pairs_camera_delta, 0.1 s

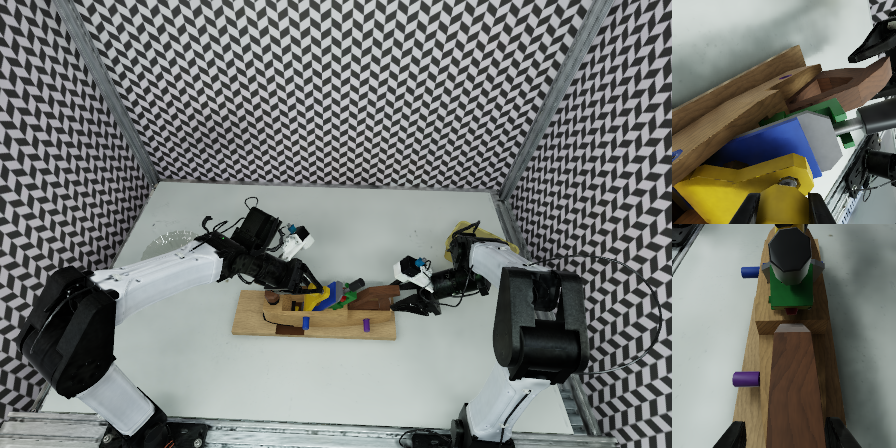R 132 165 791, -87 33 37, 1 -74 67, 45. L -52 142 776, 74 44 52, 63 -15 -76, 27. Camera 817, 1 -65 -76

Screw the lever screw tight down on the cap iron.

R: position x=-7 y=-1 z=+8 rotation rx=+1.1 ry=+0.4 rz=+0.5 grip=+1 | L: position x=+4 y=-3 z=+0 rotation rx=+25.5 ry=+15.0 rz=+17.1 grip=-27
